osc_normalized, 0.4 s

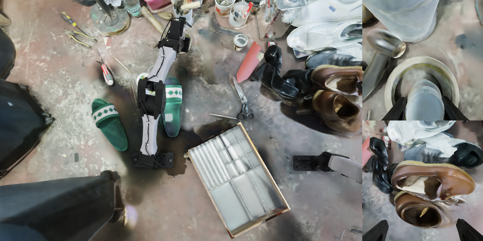R 281 -421 314, 47 1 -88, 2 -100 0, 92. L 595 243 37, 52 -13 -84, -23 -97 1, 49. Camera 71 157 1011, 12 9 -99, 1 -100 -9

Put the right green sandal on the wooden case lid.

[0.000, 0.000, 0.000, 0.000, 0.000, 0.000, -1.00, -0.247, 0.028, 0.222, 0.044, 0.101, -0.258, -0.08]
